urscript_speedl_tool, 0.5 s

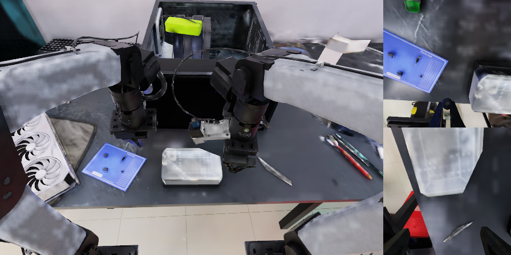R 108 447 284, -4 100 -1, 12 2 99, 87. L -130 451 322, -2 100 0, 100 2 9, 10. Camera 564, 1 77 63, 100 -1 0

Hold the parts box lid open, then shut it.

speedl(in_tool([0.033, -0.004, 0.039, 0.01, 0.01, -0.14]), a=5) # right
rq_move(10) # right
speedl(in_tool([0.010, -0.054, 0.002, 0.01, -0.04, 0.07]), a=5) # left
rq_move(240) # left
